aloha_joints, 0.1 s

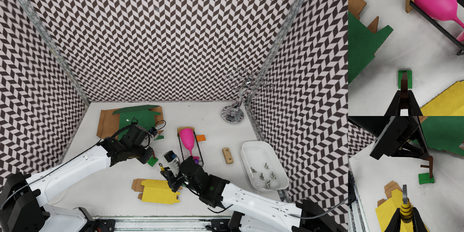R joints 55 65 31 5 -5 14, 191 -7 139, 42 75 -51, 77 -59 -25, 17. L joints -40 86 62 -35 -1 -1, 293 69 127, 40 -33 -86, -62 -78 1, 11. Camera -42 -53 797, 64 0 -77, 0 -100 -1
[-0.691, 1.496, 1.089, -0.612, -0.010, -0.013, 0.12, 0.963, 1.141, 0.532, 0.083, -0.083, 0.237, 0.19]

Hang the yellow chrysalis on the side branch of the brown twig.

[-0.691, 1.495, 1.090, -0.612, -0.010, -0.013, 0.39, 0.968, 1.145, 0.550, 0.116, -0.077, 0.232, 0.15]
